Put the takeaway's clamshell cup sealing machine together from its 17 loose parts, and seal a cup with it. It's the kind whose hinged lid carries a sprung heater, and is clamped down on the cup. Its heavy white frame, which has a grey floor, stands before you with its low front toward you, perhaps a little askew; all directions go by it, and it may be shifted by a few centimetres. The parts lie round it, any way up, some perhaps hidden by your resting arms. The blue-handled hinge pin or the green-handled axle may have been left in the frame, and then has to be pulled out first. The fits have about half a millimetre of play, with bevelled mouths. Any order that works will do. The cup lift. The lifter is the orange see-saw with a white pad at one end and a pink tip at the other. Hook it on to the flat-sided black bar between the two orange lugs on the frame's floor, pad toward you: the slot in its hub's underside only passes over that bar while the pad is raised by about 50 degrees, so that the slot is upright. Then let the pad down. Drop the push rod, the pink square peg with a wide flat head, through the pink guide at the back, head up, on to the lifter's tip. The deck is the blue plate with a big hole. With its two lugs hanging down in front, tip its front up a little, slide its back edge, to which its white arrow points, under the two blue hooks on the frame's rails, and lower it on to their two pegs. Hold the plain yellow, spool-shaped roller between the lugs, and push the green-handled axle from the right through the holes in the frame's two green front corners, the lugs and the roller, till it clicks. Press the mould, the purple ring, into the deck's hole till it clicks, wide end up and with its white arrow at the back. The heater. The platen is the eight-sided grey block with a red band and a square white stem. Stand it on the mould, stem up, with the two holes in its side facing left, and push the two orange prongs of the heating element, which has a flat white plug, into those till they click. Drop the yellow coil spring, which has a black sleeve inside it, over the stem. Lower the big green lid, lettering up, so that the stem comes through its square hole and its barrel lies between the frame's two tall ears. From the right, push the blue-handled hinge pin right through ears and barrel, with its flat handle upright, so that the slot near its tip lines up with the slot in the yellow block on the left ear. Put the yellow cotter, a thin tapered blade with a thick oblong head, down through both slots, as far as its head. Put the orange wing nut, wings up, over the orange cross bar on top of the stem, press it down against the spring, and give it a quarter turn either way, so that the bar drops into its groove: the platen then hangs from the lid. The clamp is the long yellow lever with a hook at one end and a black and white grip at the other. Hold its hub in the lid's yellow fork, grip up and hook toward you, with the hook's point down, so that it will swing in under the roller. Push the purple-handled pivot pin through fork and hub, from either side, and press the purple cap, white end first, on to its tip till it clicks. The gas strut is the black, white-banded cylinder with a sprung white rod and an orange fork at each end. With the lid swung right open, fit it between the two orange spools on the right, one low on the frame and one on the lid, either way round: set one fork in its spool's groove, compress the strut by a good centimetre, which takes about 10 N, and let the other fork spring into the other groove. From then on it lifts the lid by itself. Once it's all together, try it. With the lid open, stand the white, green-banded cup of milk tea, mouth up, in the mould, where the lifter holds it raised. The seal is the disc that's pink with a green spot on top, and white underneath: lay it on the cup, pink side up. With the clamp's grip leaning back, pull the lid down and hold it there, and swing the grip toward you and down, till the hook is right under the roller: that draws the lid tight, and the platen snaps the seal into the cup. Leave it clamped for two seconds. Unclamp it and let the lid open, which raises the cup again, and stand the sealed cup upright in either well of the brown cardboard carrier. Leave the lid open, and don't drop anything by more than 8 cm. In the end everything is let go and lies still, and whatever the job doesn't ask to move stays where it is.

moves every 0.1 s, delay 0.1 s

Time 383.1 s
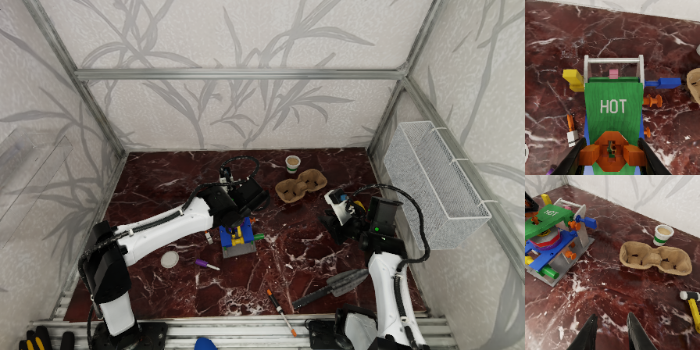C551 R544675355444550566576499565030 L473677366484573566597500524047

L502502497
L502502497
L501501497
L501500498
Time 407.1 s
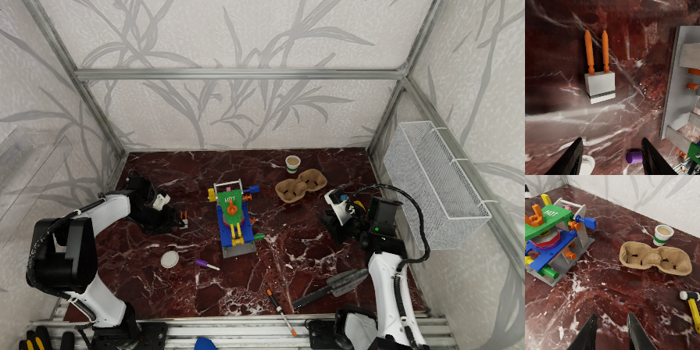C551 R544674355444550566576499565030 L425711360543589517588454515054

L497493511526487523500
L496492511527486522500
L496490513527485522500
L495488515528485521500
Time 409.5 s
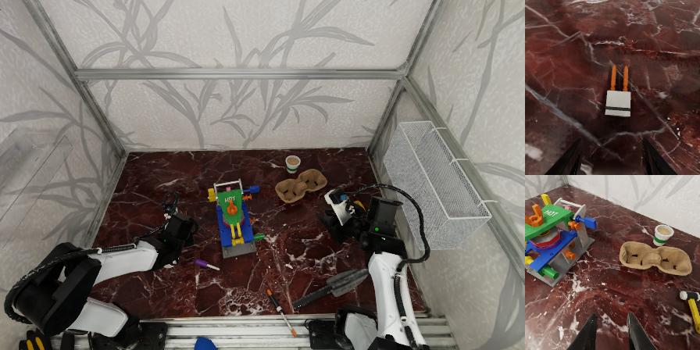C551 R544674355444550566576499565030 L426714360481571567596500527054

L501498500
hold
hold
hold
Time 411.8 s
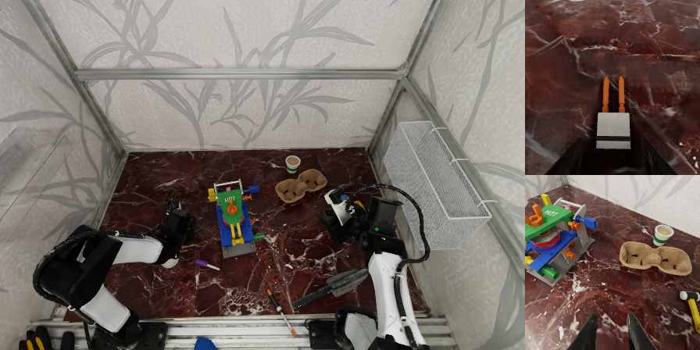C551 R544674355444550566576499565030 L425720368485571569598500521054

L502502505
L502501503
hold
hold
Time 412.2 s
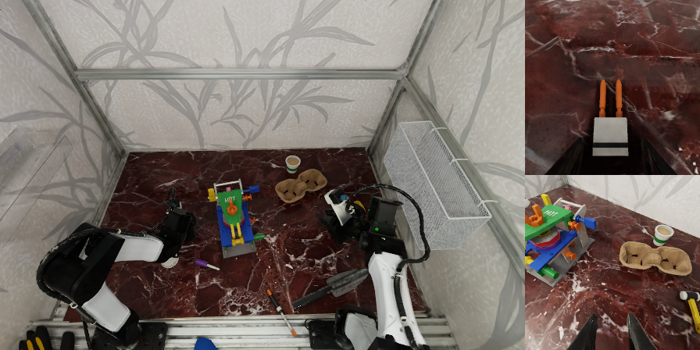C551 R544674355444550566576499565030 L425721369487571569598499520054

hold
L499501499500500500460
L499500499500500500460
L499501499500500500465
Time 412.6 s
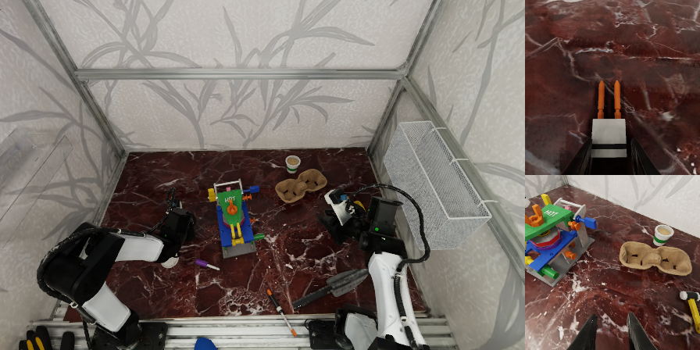C551 R544674355444550566576499565030 L426721369487571569598499519032

L499501499500500500472
L499501499500500500472
L499501498500500500472
L499501498
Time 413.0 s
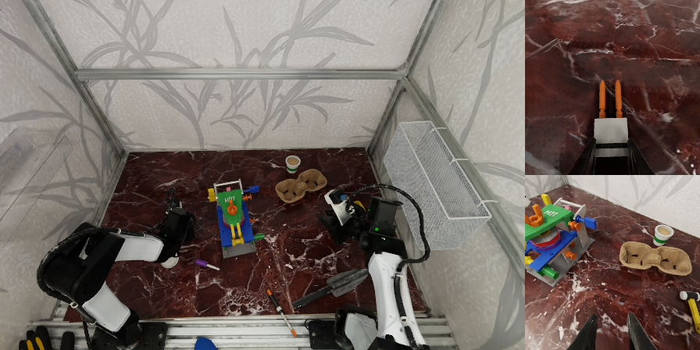C551 R544674355444550566576499565030 L426721369488571570598498519029

L499501498
L499502498
L499502498
L499502498
L499502498
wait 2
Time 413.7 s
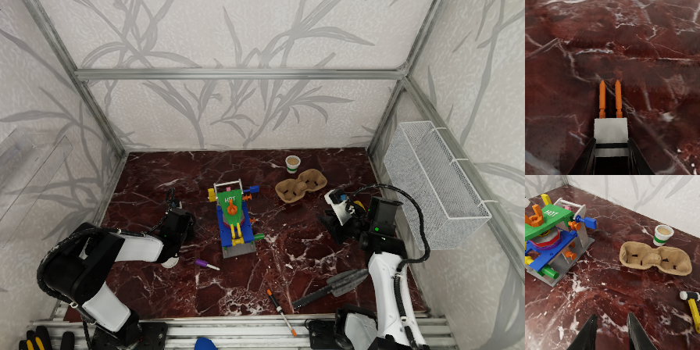C551 R544674355444550566576499565030 L425721369488571570598498519029

L500491499
L500481499
L500473498500505501490
L502466500501511500490
L504468501501518500490
L507474499500523501490
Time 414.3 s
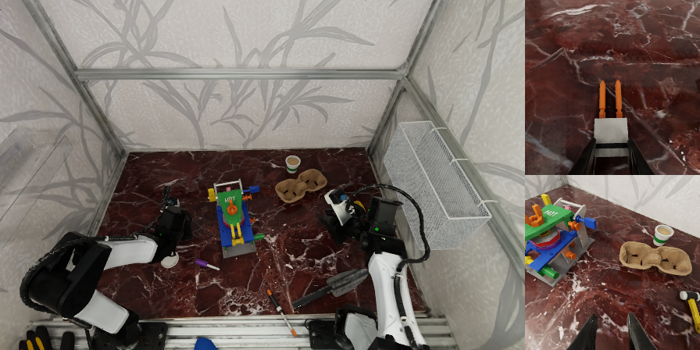C551 R544674355444550566576499565030 L425716368490570570599498516029

L510480495499528502490
L513484492499530502490
L515485489499531502490
L517487487499532501490
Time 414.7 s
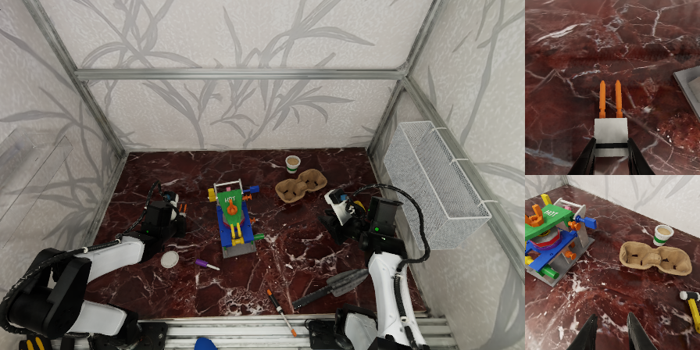C551 R544674355444550566576499565030 L425709369504570572600498496029

L518487486499532501490
L518487485499532501490
L520484485500533500490
L521481487501533500490
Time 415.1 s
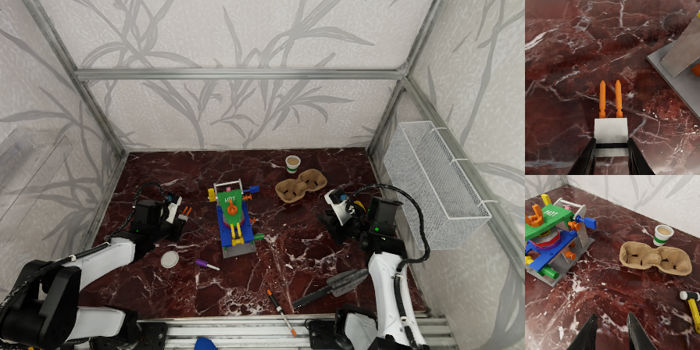C551 R544674355444550566576499565030 L427707365524572565594500466029

L521477490503533499490
L522475490503533498490
L521476489503533498490
L521477487502533498490
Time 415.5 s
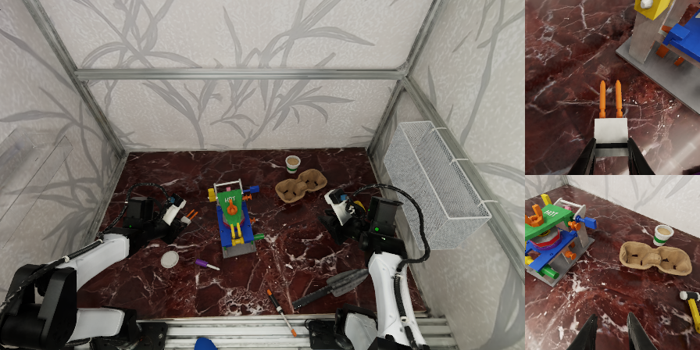C551 R544674355444550566576499565030 L430704362541572556581500441029

L521481486501533498490
L521485485500532498490
L521488484499532498490
L521488484499532498490
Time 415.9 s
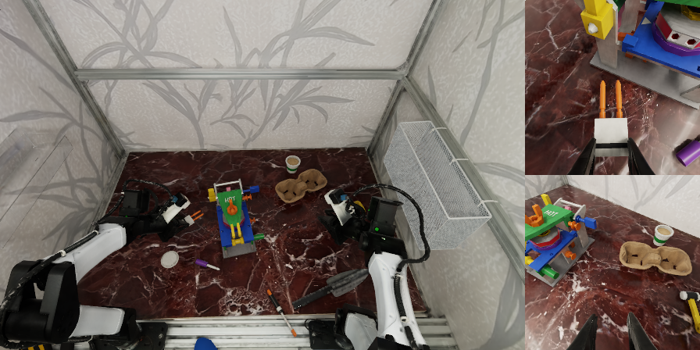C551 R544674355444550566576499565030 L434699360554572544561502421029

L521487486499532497490
L521488487498532497490
L523490488498526496490
L524491488497520496490
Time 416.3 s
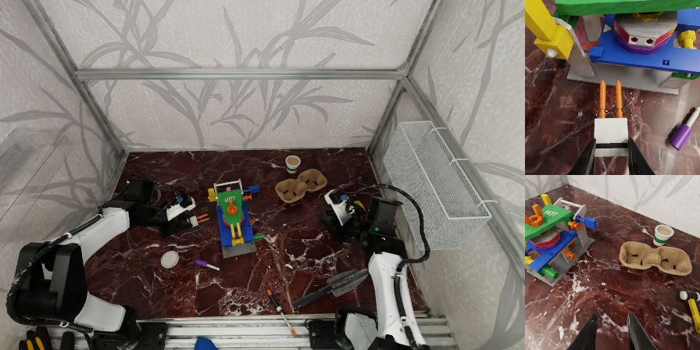C551 R544674355444550566576499565030 L438698360563573527537503407029

L523492488497515495490
L523491491497510495490
L520490494497506495490
L519490494497504495490
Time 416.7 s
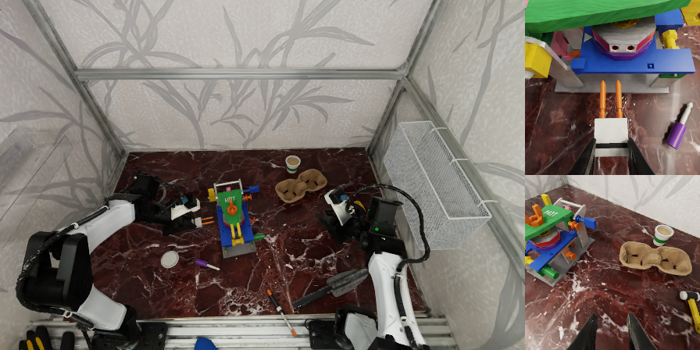C551 R544674355444550566576499565030 L442698359566573519525503403029

L519490497498503495490
L519490498498502495490
L516490500498502495490
L513490500498501496490
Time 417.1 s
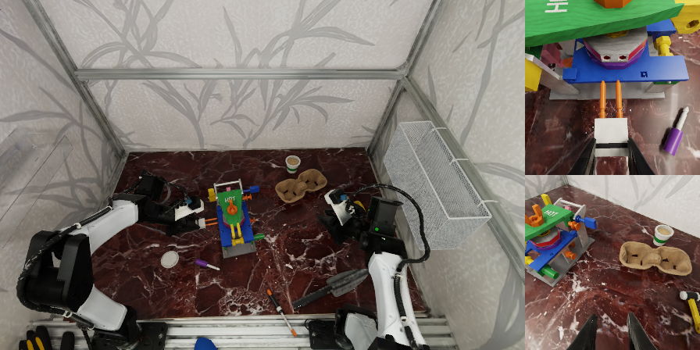C551 R544674355444550566576499565030 L445698358566573518523503403029

L510491500498501496490
L510490499498501496490
L509490499498501496490
L509490499498502496490
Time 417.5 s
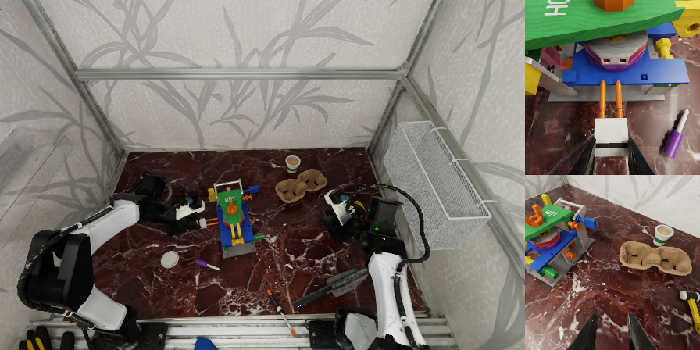C551 R544674355444550566576499565030 L446698359567573518523502403029

L508492498498502496490
L506496496497501497490
L503499495497501498490
L501500496
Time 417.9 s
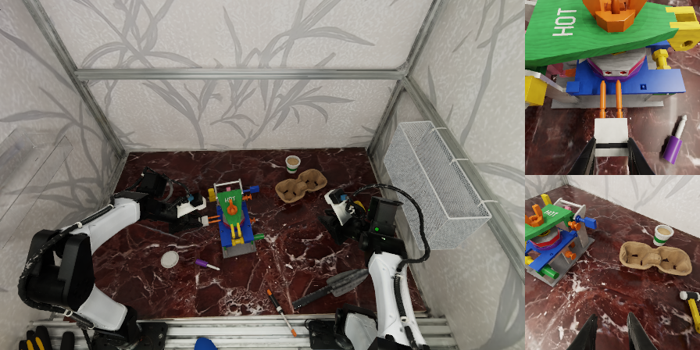C551 R544674355444550566576499565030 L448696359569571517522502403029

L500500498
hold
hold
hold
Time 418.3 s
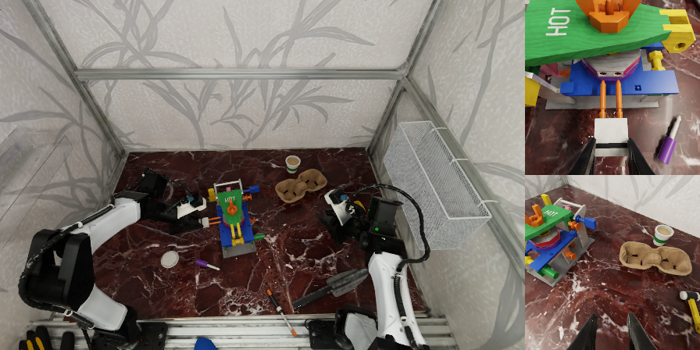C551 R544674355444550566576499565030 L448696358570570515522499402029

hold
L501499501
L503499501501500501490
L503499501
L502499501
hold
L500500502
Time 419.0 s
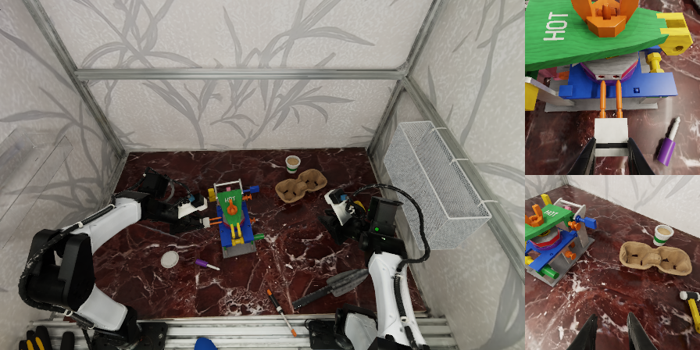C551 R544674355444550566576499565030 L449695358570570515521499402029

hold
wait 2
L499500502
L499500502
L499500502
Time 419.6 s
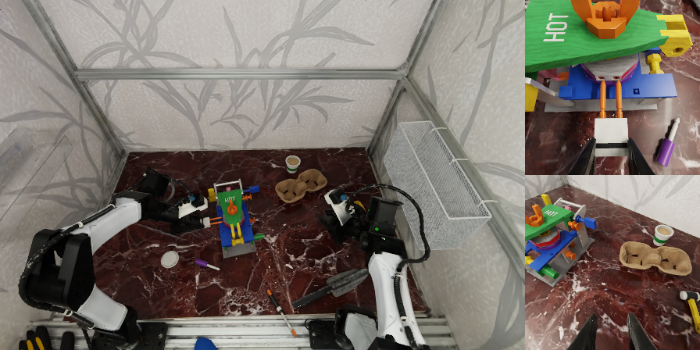C551 R544674355444550566576499565030 L450695358570570514521499402029

L499500502
hold
hold
hold
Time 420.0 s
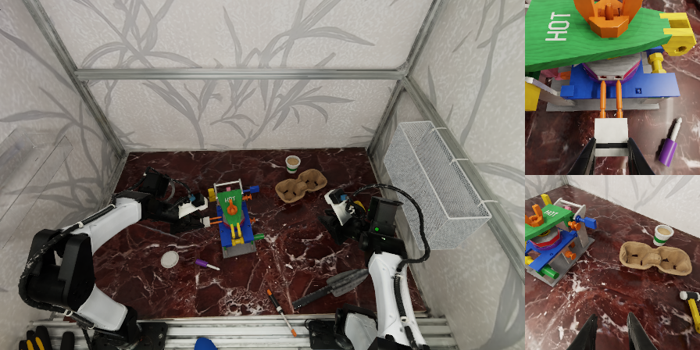C551 R544674355444550566576499565030 L449695358569571515522500402029

hold
L502499500
L504499501
L506498501
L507498502501500500490
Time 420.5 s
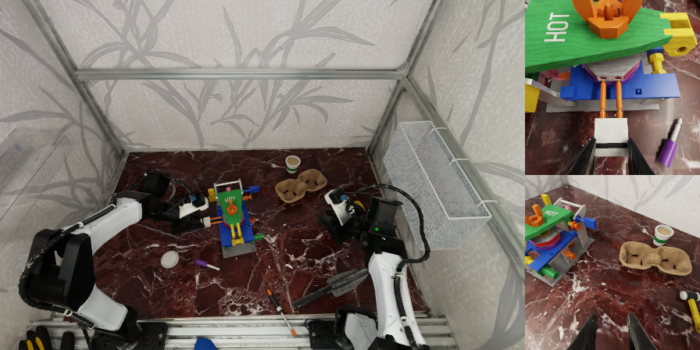C551 R544674355444550566576499565030 L450696358569571515521500402029

L508497503
L509497504501501500490
L508497503
L509497503501501498490
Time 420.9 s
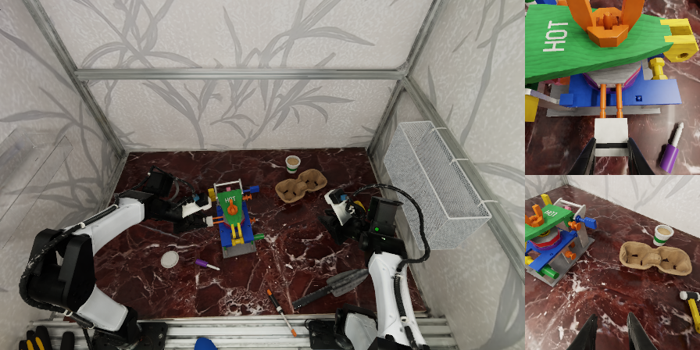C551 R544674355444550566576499565030 L452695359568571516521501402029

L510497502500501497490
L510497502500501497490
L512497503501502497490
L513496504501502497490
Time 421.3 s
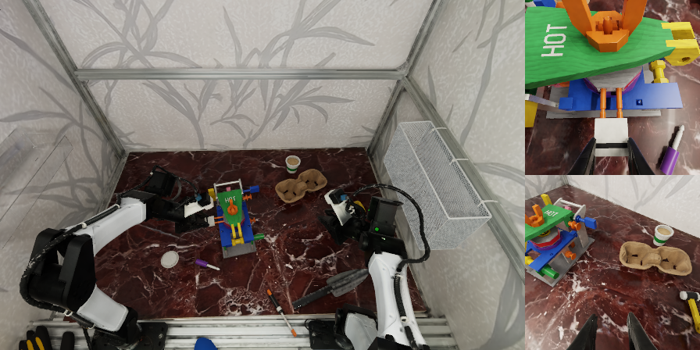C551 R544674355444550566576499565030 L453695359568572516522501402029

L514496504501502497490
L514496504501502497490
L514497504501502496490
L513497503501502496490
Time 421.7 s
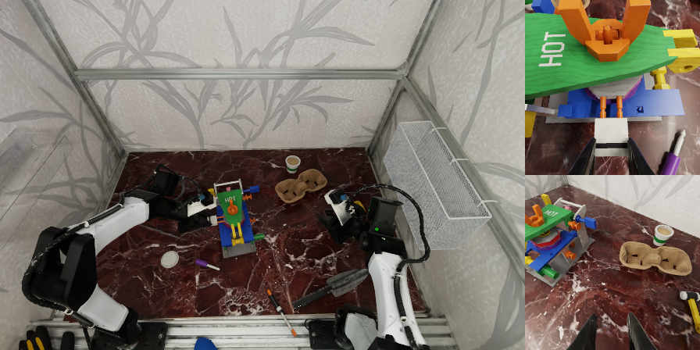C551 R544674355444550566576499565030 L456695360568572516521502402029

L514496503501502496490
L515496503501502497490
L514496503501502497490
L515495504501503496490
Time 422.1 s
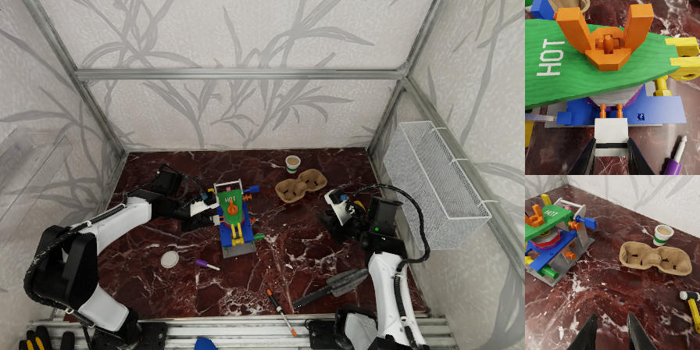C551 R544674355444550566576499565030 L458695360568572516522501402029

L516495504502503496490
L516494503502503496490
L517492503503504495490
L519490503504505494490
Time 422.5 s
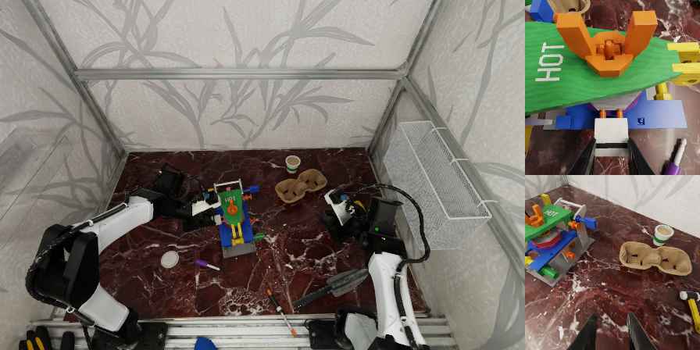C551 R544674355444550566576499565030 L459695360567572516522501403029

L500500500500500500490
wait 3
L504499500501501499490
L506497500
L507497501501501498490
L510496501502502498490
L512494501502502497490
L513494501502503497490
L515494502503503497490
L518493502503503496490
L520491503504504495490
L521489503504505494490
L521488503505505494490
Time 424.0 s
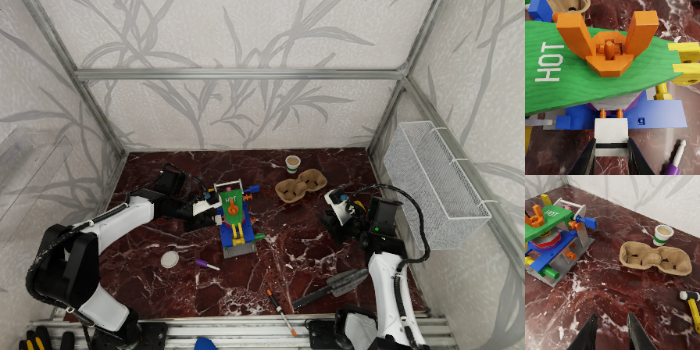C551 R544674355444550566576499565030 L459695360567573516523500403029

L523487503505506493490
L525485503506507492490
L524484503506507491490
L524485503506507491490
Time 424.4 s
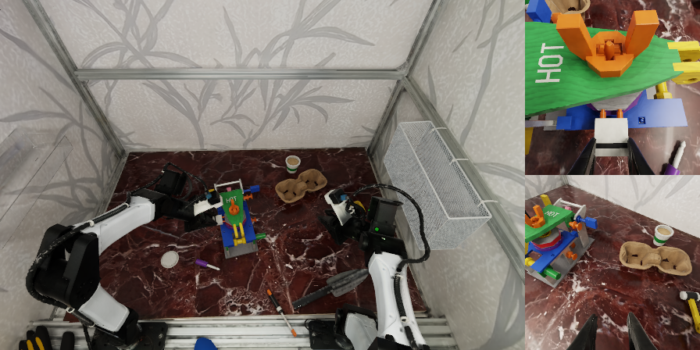C551 R544674355444550566576499565030 L460695360566573516523500403029

L523485504506507491490
L523485504506507491490
L523485504506507491490
L523485504506507491490
L523485504506507491490
L523485504506507491490
L523485504506507491490
L525484503506507492490
L528484503506506492490
L528484503506506492490
L526485504506506492490
L524485504506507492490
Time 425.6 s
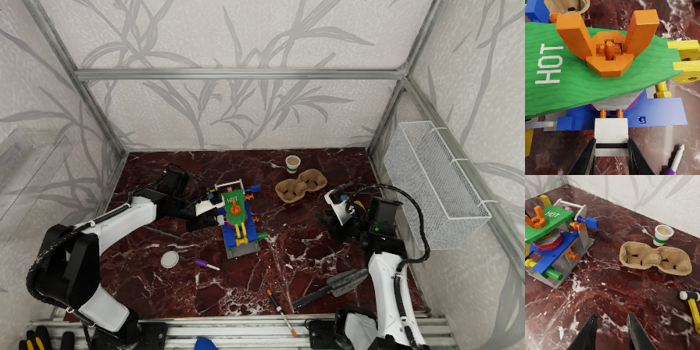C551 R544674355444550566576499565030 L461695360566573516524500403029

L523485504506507492490
L523485504507507492490
L523485504507507492490
L523485504507507492490
L523485504507507492490
L525483504507507491490
L528482504507508491490
L529481504507508490490
L530480504508508490490
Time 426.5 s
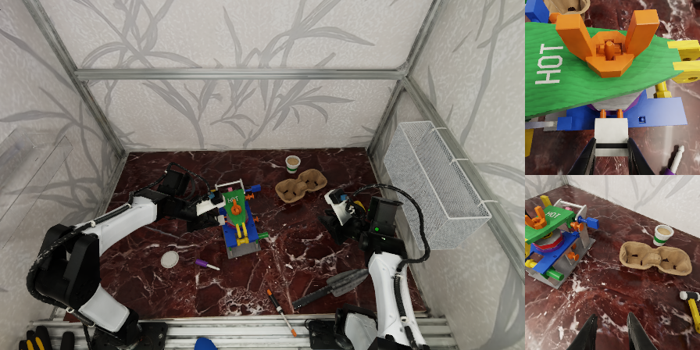C551 R544674355444550566576499565030 L462695360566574516524500403029

L531479504508508489490
L531478504508508489490
L530478504509509489490
L529479504509509489490
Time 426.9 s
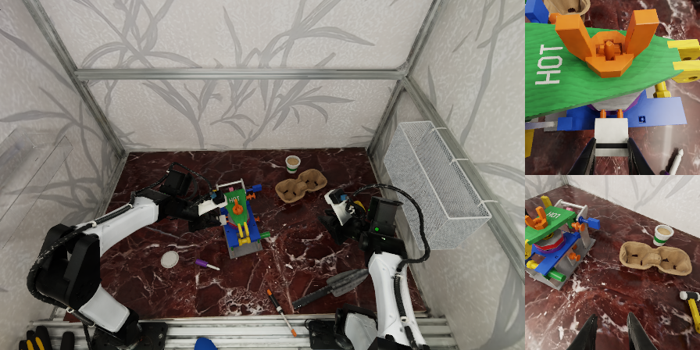C551 R544674355444550566576499565030 L463695360565574517525500403029

L528479504509509489490
L528479504509509489490
L527479504509509489490
L527479504509509489490
L527479504509509489490
L527479504509509489490
L530477504509510488490
L534475505510510488490
L534474505510510488490
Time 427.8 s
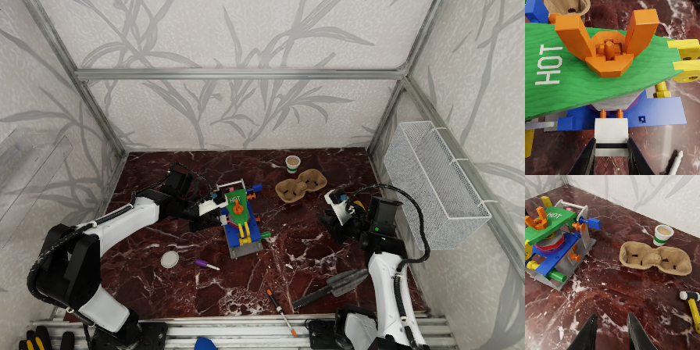C551 R544674355444550566576499565030 L463695360565574517526499403029

L537472505511510487490
L538471505511510486490
L537471505511511486490
L535471505511511486490
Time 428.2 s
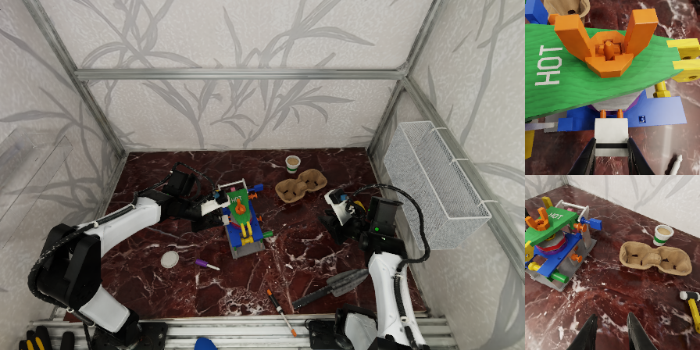C551 R544674355444550566576499565030 L465695360565574517526500403029

L533471506511511486490
L532471505511511486490
L532471505511511487490
L532471505511511487490
L532471505511511487490
L531471505511511486490
L531471505511511486490
R494504502496494502500 L528474505511509487490
R489507505493487504500 L525478504510507488490
